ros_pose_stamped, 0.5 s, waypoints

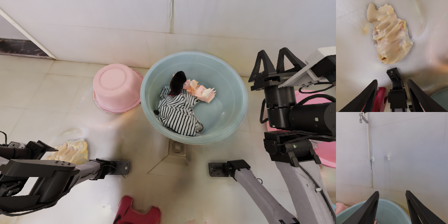R 317 -277 492, 93 13 33, 14 -99 -1, 57. L 50 527 183, -2 -5 -100, 93 -37 0, 64. Camera 56 -3 728, 37 2 -93, 2 -100 -1
right_pose: {position: {x: 0.3169, y: -0.2766, z: 0.4925}, orientation: {x: -0.576, y: -0.037, z: -0.815, w: 0.057}}
right_gripper: {position: 0.0567}
left_pose: {position: {x: 0.0498, y: 0.5267, z: 0.1834}, orientation: {x: 0.827, y: 0.562, z: -0.020, w: 0.014}}
left_gripper: {position: 0.0644}

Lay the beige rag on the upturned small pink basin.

right_pose: {position: {x: 0.3164, y: -0.2769, z: 0.4922}, orientation: {x: -0.578, y: -0.039, z: -0.813, w: 0.056}}
right_gripper: {position: 0.0566}
left_pose: {position: {x: 0.0567, y: 0.5493, z: 0.1914}, orientation: {x: 0.841, y: 0.540, z: 0.025, w: -0.021}}
left_gripper: {position: 0.0649}
